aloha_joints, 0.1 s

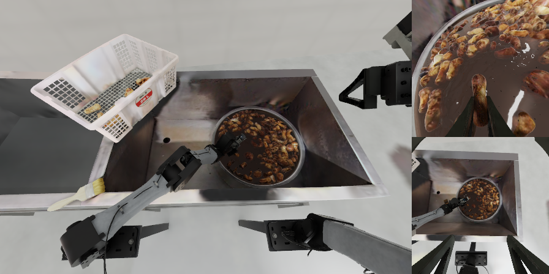R joints -13 76 99 -84 -6 -13, 271 -347 330, 50 -2 -87, 1 -100 3, 90. L joints -48 196 144 14 2 16, 438 -196 -248, 50 -60 -62, -84 -50 -20, 21. Camera 59 -2 564, 47 -3 -88, -3 -100 1
[-0.836, 3.426, 2.521, 0.236, 0.030, 0.279, 0.22, -0.235, 1.326, 1.733, -1.466, -0.099, -0.224, 0.98]

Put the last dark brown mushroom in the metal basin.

[-0.834, 3.452, 2.551, 0.226, 0.008, 0.268, 0.42, -0.235, 1.326, 1.733, -1.466, -0.099, -0.224, 0.97]
